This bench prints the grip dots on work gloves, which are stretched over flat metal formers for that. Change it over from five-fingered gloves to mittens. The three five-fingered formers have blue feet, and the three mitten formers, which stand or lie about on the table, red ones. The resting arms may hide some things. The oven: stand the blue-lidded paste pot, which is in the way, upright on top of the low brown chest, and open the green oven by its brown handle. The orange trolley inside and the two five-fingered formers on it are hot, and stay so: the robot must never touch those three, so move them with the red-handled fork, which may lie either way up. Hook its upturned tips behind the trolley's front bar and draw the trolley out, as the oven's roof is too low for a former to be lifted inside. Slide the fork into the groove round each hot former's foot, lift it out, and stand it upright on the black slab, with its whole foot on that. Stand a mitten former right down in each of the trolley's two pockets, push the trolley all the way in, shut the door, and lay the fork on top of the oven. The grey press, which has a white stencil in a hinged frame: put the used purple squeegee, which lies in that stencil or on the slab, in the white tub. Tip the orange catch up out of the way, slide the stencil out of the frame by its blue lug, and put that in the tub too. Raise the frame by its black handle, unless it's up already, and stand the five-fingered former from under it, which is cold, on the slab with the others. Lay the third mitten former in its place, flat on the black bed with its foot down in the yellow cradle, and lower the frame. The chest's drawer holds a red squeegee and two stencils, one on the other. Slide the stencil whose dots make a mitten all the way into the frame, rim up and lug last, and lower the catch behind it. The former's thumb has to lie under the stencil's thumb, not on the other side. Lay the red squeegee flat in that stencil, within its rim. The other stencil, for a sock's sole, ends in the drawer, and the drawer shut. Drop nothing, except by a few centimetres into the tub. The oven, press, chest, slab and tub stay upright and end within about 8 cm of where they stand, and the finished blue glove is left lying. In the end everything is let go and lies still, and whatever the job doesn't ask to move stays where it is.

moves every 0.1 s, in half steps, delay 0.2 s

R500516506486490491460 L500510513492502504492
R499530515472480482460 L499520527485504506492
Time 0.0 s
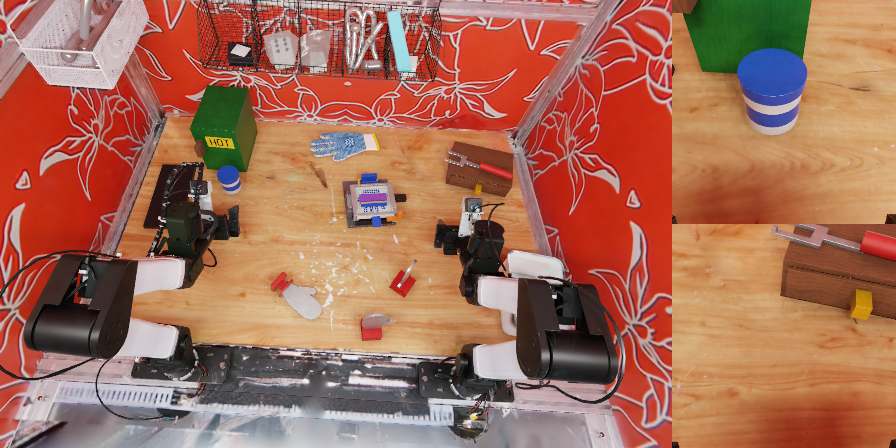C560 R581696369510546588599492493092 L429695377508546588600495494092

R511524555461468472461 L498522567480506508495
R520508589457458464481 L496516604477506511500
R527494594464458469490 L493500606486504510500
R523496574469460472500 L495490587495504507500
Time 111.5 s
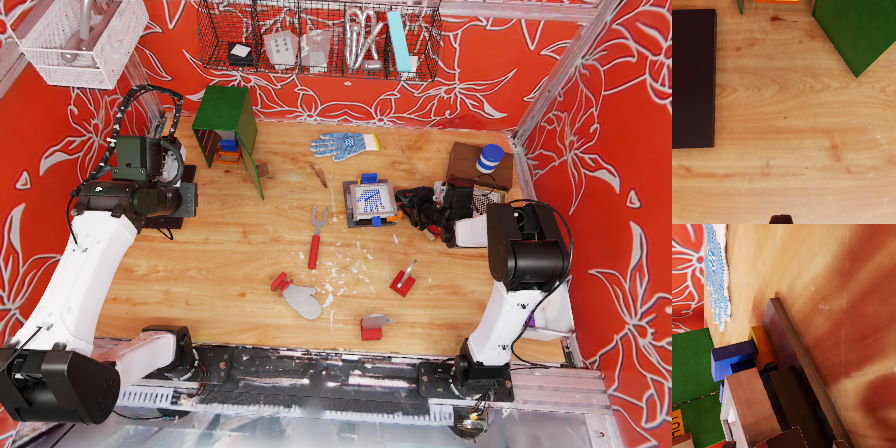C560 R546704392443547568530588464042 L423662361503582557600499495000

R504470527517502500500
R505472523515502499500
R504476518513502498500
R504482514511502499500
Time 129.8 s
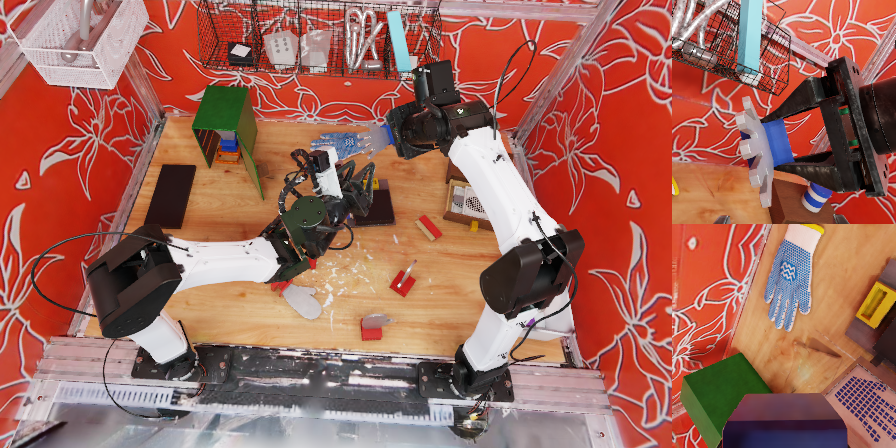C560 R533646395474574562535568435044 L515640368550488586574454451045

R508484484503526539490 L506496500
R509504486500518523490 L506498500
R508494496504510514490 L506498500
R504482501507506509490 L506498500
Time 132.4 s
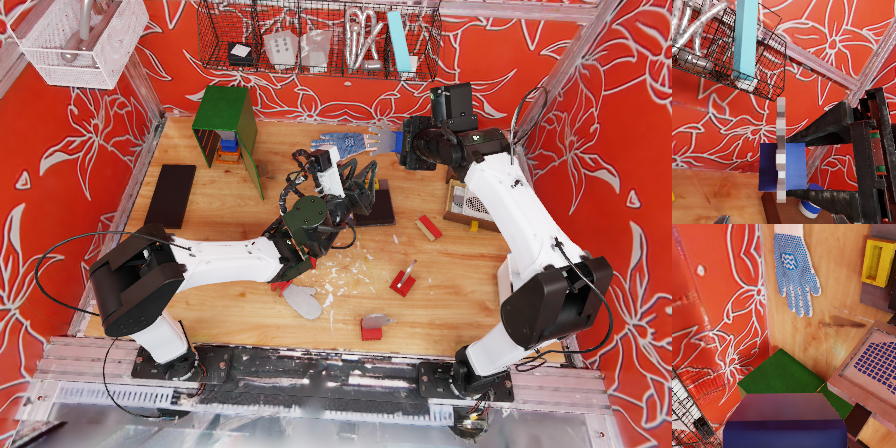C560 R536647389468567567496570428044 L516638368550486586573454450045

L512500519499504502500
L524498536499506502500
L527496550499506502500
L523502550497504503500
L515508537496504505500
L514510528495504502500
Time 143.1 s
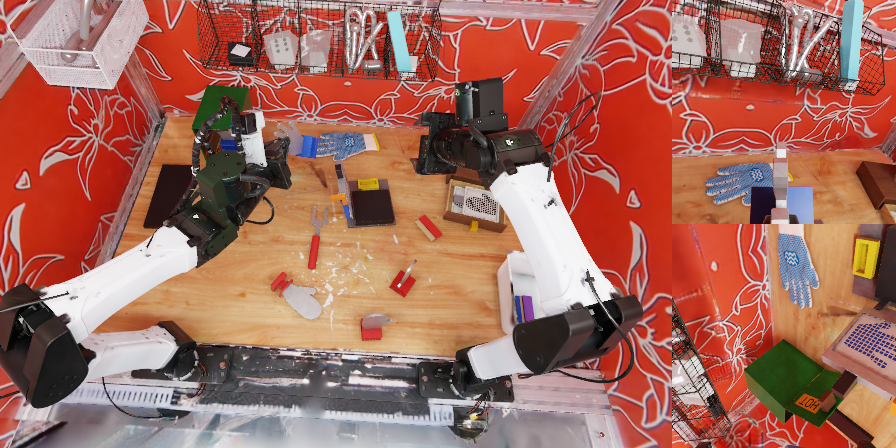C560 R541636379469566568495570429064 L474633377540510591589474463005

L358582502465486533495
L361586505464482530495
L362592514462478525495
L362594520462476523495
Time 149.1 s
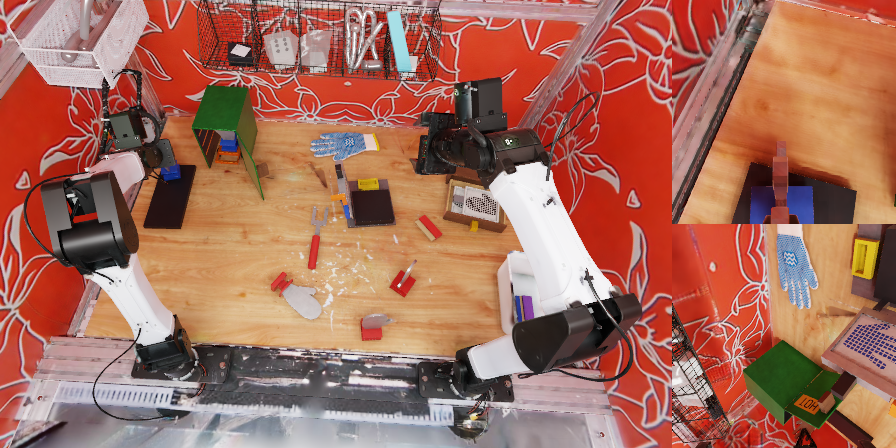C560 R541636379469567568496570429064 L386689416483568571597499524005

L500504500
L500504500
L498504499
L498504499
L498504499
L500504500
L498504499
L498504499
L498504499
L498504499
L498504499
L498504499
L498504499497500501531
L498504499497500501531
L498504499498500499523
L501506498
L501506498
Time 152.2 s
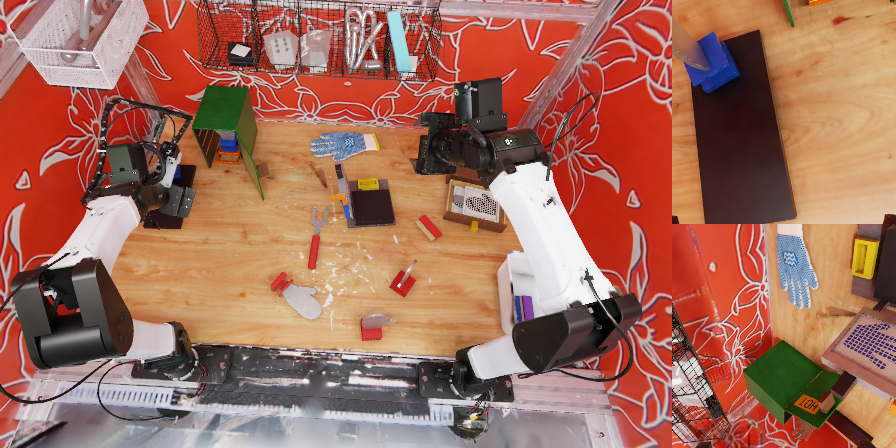C560 R541636379469567568496570429064 L405681378496579561595522479090

L589546359462570536500
L582544366464568536500
L579544369464566538500
L577542376465564539500
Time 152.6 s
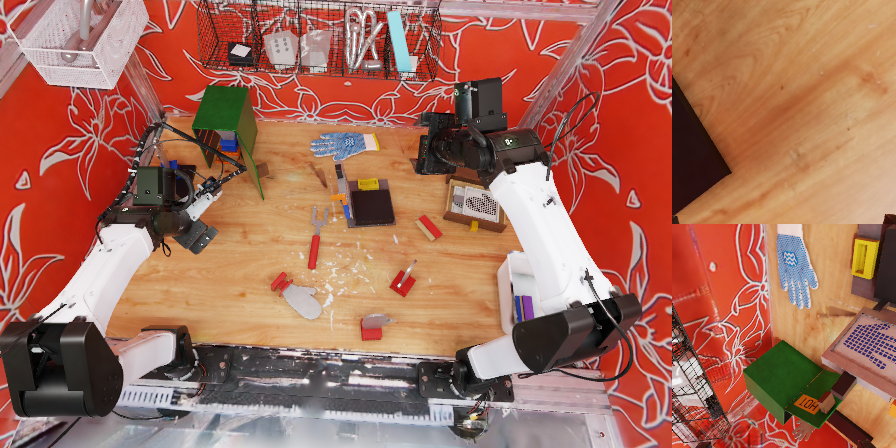C560 R541636379469567568496570429064 L424685358505587550572532438090

L573540386467562539500
L569538393467562541500
L567536398469562542500
L570532408469562542500
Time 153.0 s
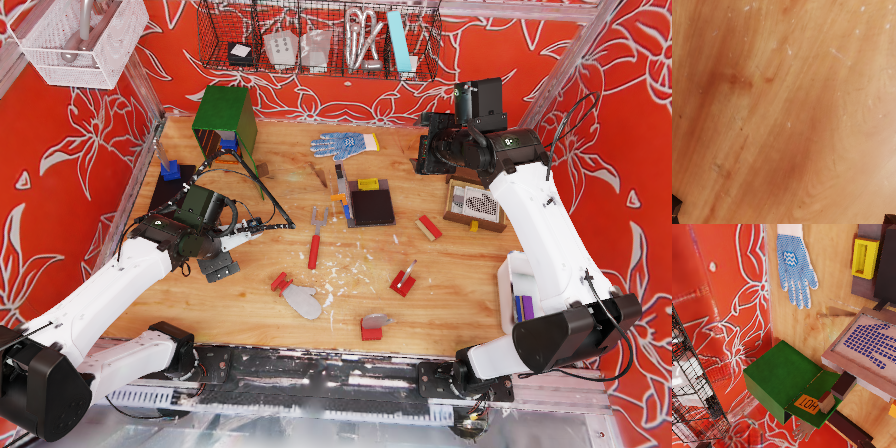C560 R541636379469567568496570429064 L439688344507592538540533415090

L571524417471564541500
L573520424471564541500
L570520427470568543500
L568518432470568543500
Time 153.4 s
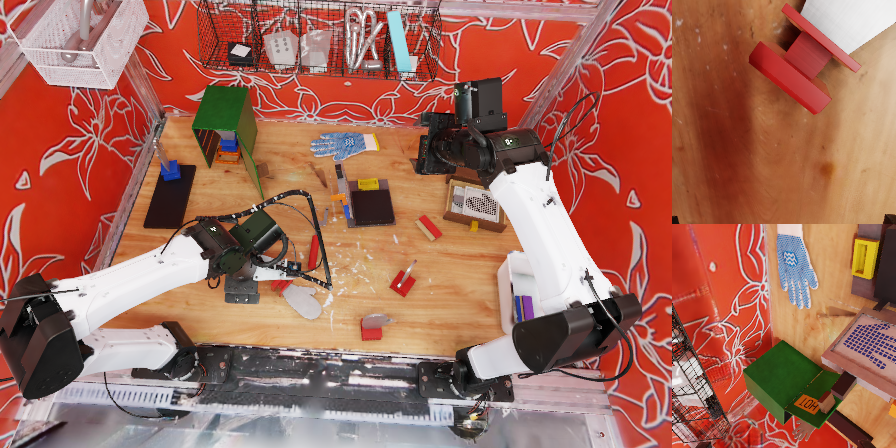C560 R541636379469567568496570429064 L458693329499597522493522403090

L566516436470568545500
L557514450472558539500
L549512462475550536500
L540508482485532520500
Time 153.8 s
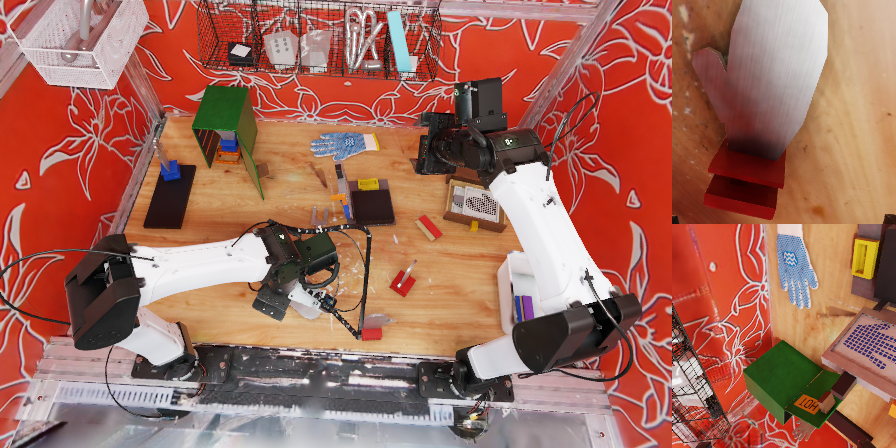C560 R541636379469567568496570429064 L475696321488598514455507411090

L544508494492520506500
L519504494495510502500
L501504490494506504500
L489504483494504506500
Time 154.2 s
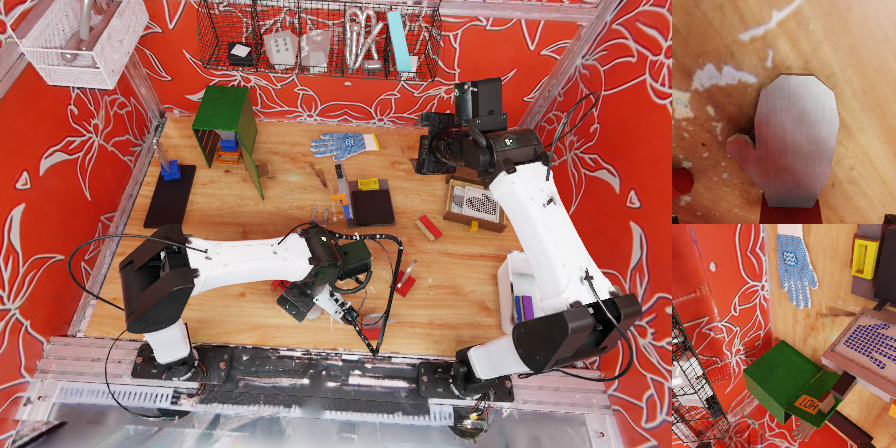C560 R541636379469567568496570429064 L486698322485598513441502419090

L484504484493504508500
L484504484493502508500
L482504483493502508500
L482504483493502508500
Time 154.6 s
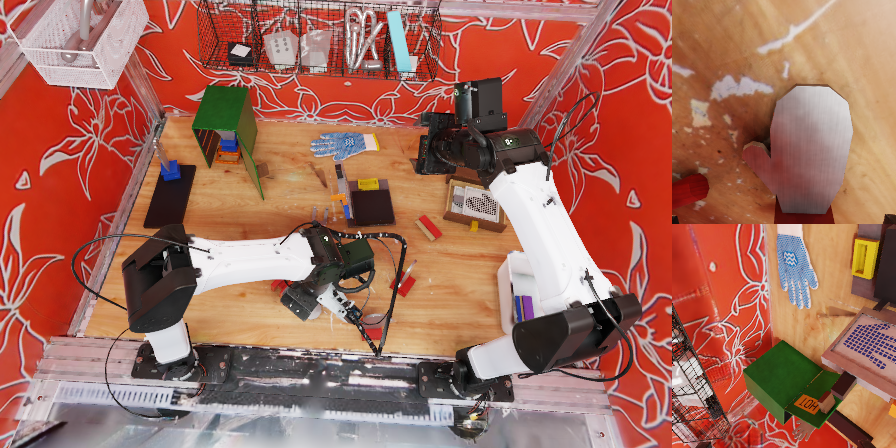C560 R541636379469567568496570429064 L488698322487598514440503420090

L482504483493502508500
L482504483492502510500
L482504483492502510500
L481504483492502510500
L481504483492502510500
L481504483492502510500
L482534490492502506500
L483560494490502503500
L482560496492502504500
L479564495492500506500
L480556497492500504500
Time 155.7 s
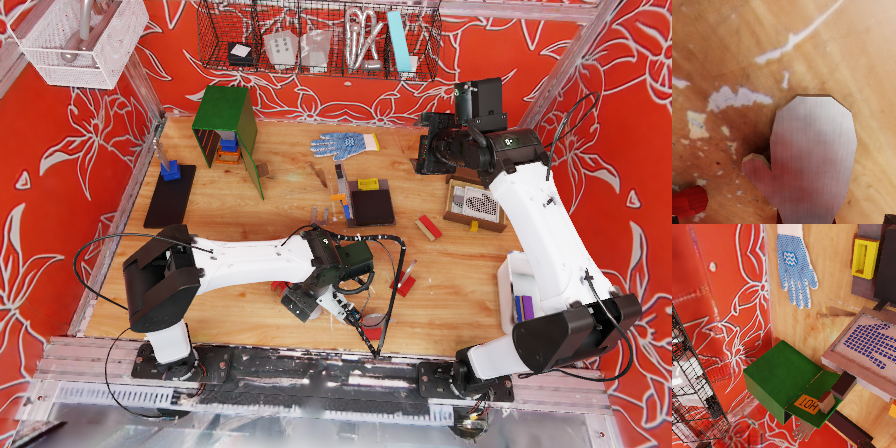C560 R541636379469567568496570429064 L488702322488598513438503421090

L474554495492498504500
L468548493491498507500
L467540491492498510500
L468532489492498510500
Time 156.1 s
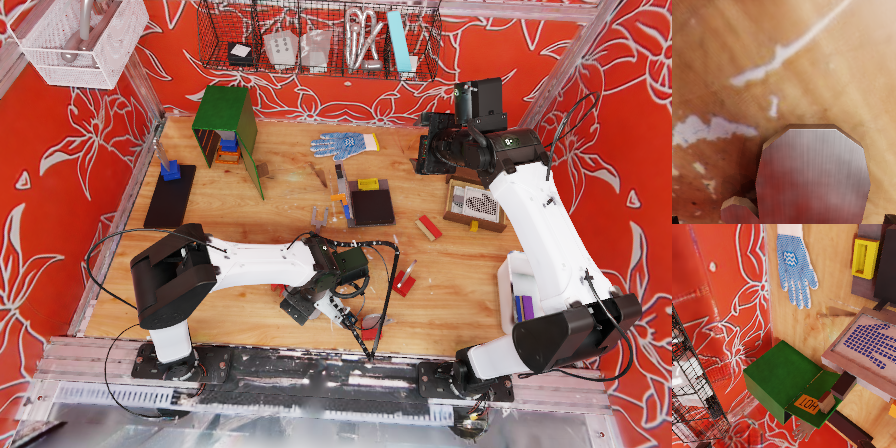C560 R541636379469567568496570429064 L487709322487598512438502422090

L468528489492498510500
L470520490492498510500
L474516491493498508500
L479510493494498506500
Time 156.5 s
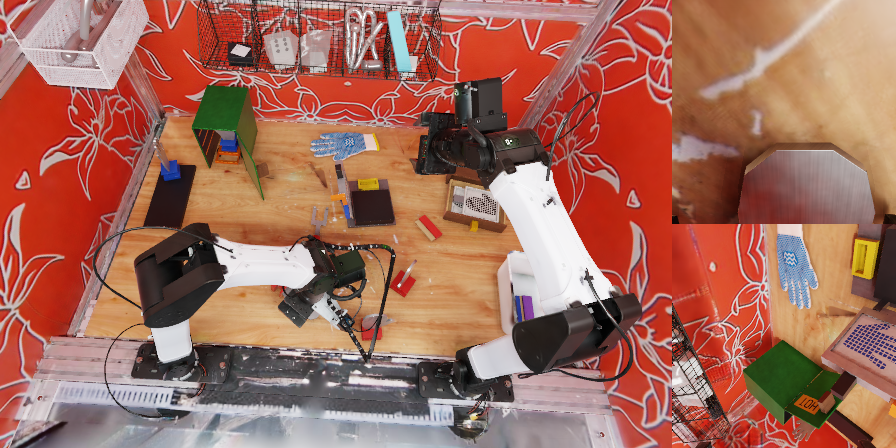C560 R541636379469567568496570429064 L485713322486598512438501422090

L483508494495498507500
L487504495496498505500
L491502497499500504500
L492502497
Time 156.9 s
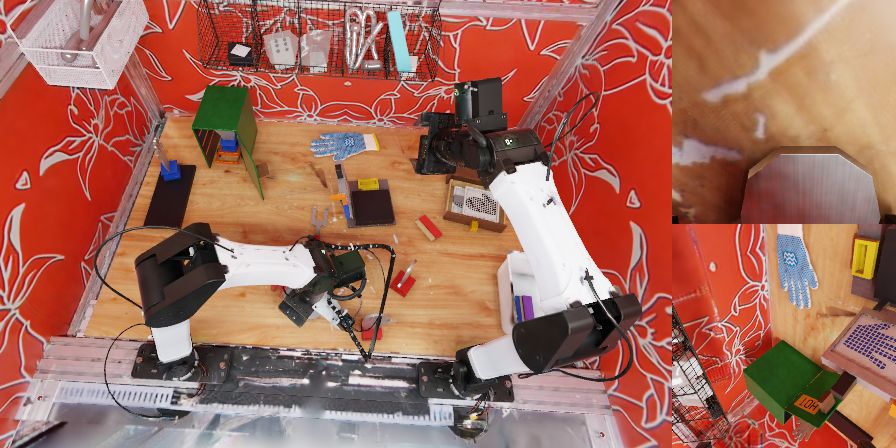C560 R541636379469567568496570429064 L485713322487598512438501422090

L490502499
L488502498
L489502496
L489502496
L489502496
L489502496
L487502495496498505500
L487502495
L487502495
L487502495
L487502495
L487502495
L489502496
L492502497
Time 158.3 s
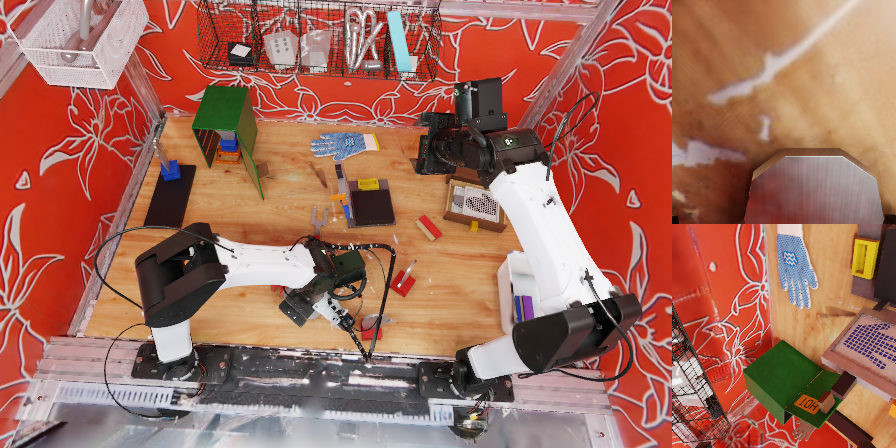C560 R541636379469567568496570429064 L486713322487598512438501422090

L494502500
L496502501
hold
hold
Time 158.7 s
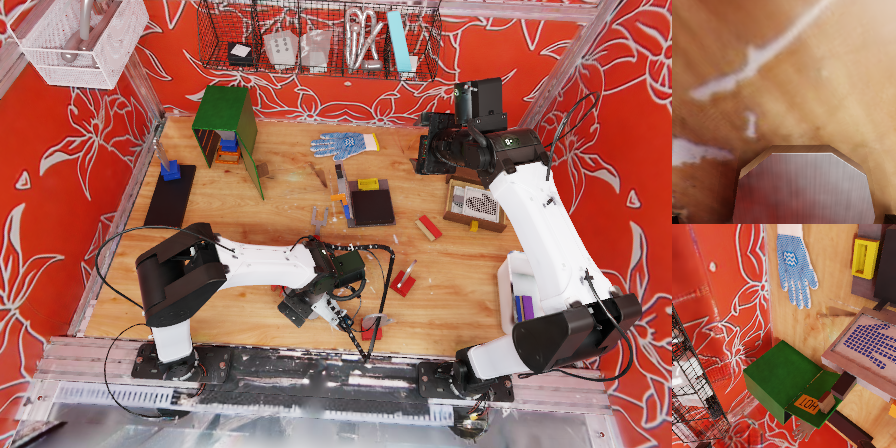C560 R541636379469567568496570429064 L485713322485598511438500422090

hold
L498500499500500500460
L498500499500500500460
L499500497500500500460
L499500497500500500460
L499500497500500500460
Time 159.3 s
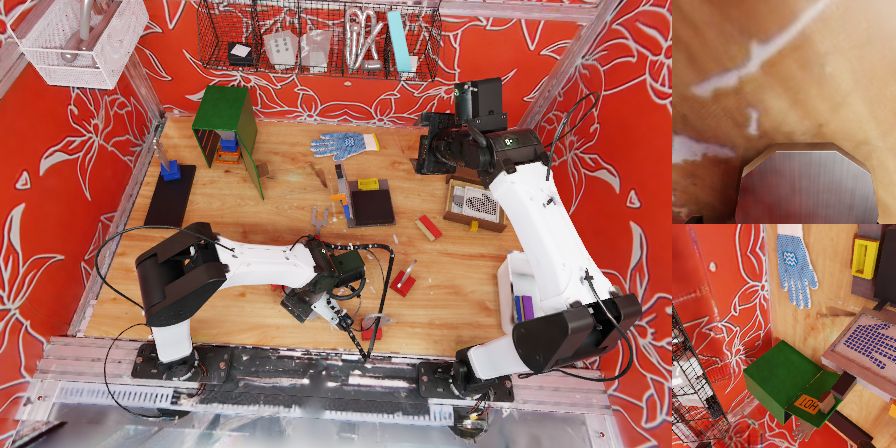C560 R541636379469567568496570429064 L485713322485598511438500421069

L499500497500500500460
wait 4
R482510485497482508510 L491484495499500504490
R465520473495466513510 L484466492
R454536442492442525505 L498438495499500497490
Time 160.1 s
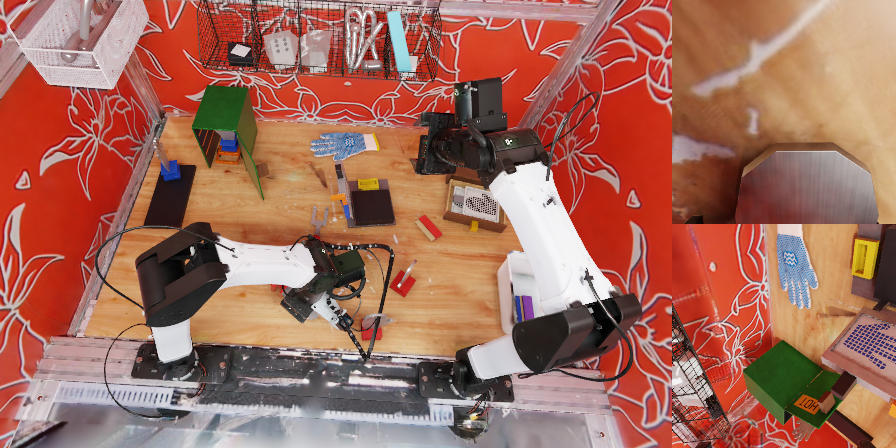C560 R541636379468567567496570429066 L484713322485598511438500421069

R449546415489424532500 L518412502501502485490
R452544393488416540500 L566390523508500448490
R451538379489412545500 L598382536512500415490
R454542376486414548500 L603374544516500398490
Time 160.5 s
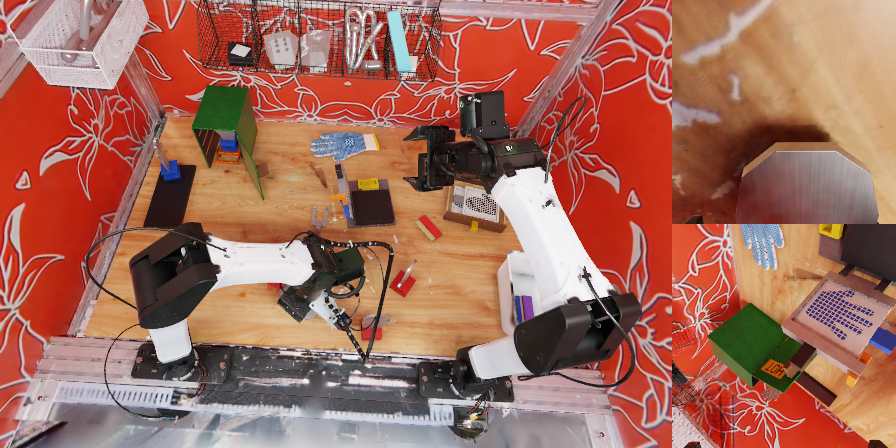C560 R537644372447567552506564424073 L484707322486598510438499421069

R458544377481416548500 L604372547517502389490
R463542394481430544500 L603364546519504390490
R470544409478442539500 L606354547520504386490
R480528440488460528500 L603338546523506383490
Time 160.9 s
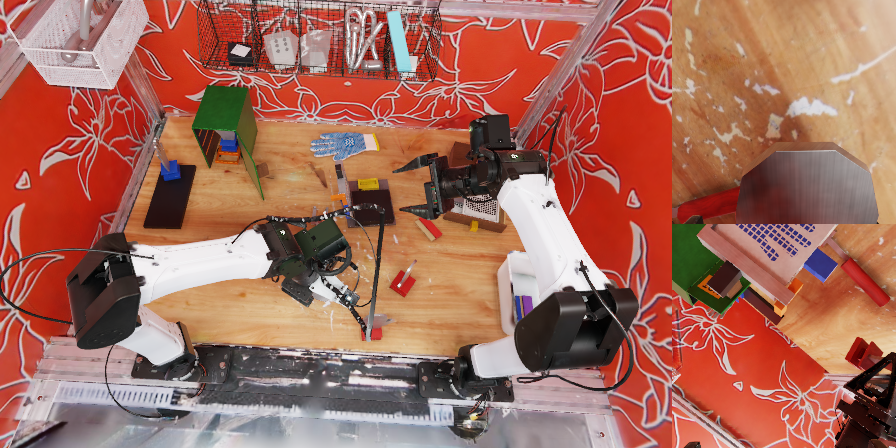C560 R532651358421557522523561424073 L494691327528595516448529420069

R491510471500476517500 L597324544527506380490
R494498485504488512500 L584320539526506382490
R496492488501494509500 L574316536527506385490
R496492488497496509500 L559334531526504401490
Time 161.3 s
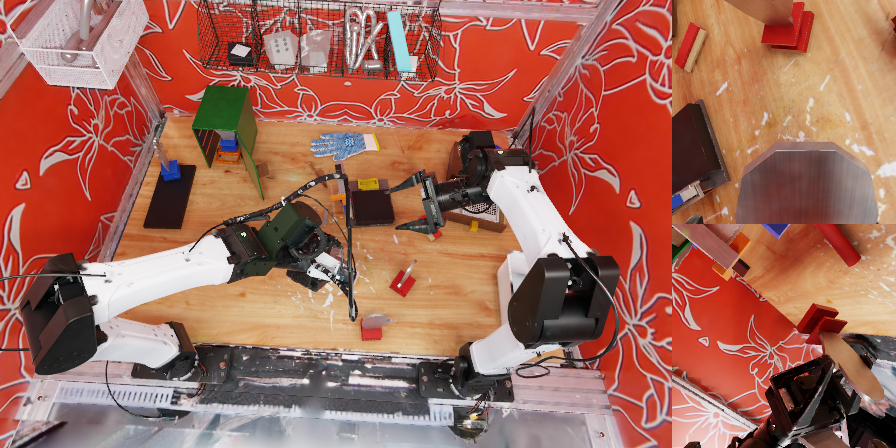C560 R530657352414550504532560427073 L503677332566571523469554422069

R496492488495496509500 L547350525525504416490
R496492488495498509500 L538356517525504422490
R498492489495498509500 L532360517524502424490
R497492490495498509500 L526362515524502426490
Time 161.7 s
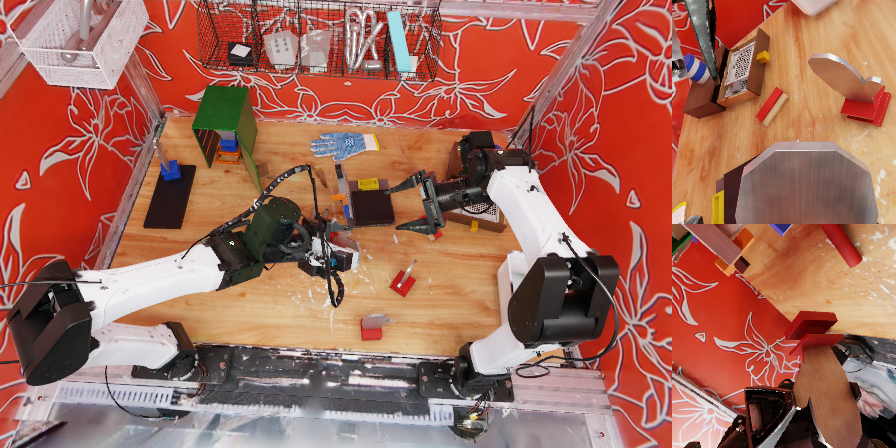C560 R530657352413550503533562429073 L510666337587543526491564424069

R497492490495498509500 L523364514524502426490
R497492490493500508500 L517366512524502426490
R497492490493500508500 L511364510524500426490
R497492490493500508500 L510366508522500423490
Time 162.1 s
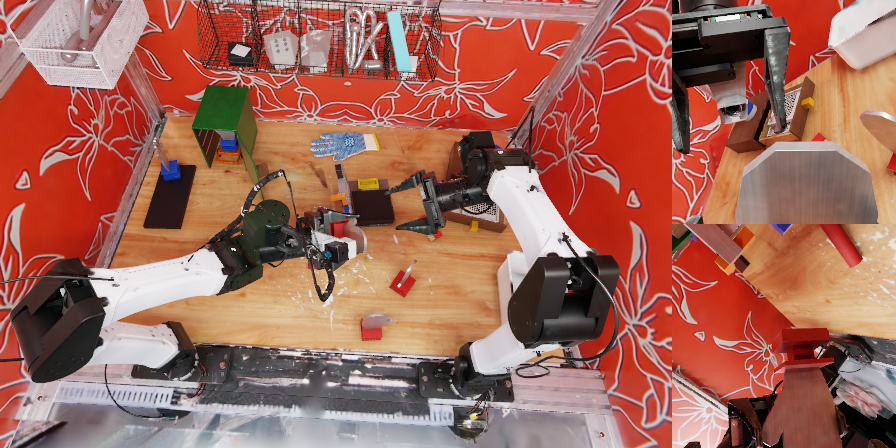C560 R530657352413550503533563429073 L513657339594519528509567426069

R497492490493500508500 L508368507523500421490
R497492490493500508500 L511420510513498445490
R497494490493500508500 L511468510504498470490
R497494490493500508500 L502470505505498480490
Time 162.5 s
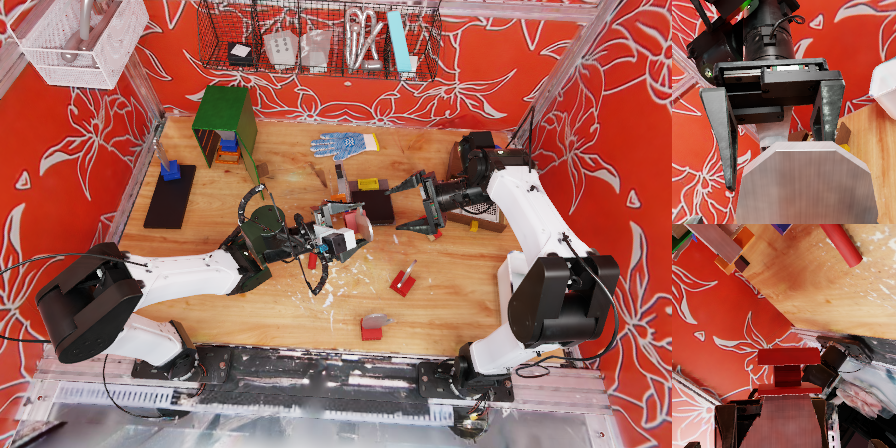C560 R530657352413550503533563429073 L517650341596498529523565428069

R496496492494500506500 L498462499508498482490
R498500493494500504500 L494450498511498481490
R498500493 L494448498514498479490
R498502493 L495450496513498481490
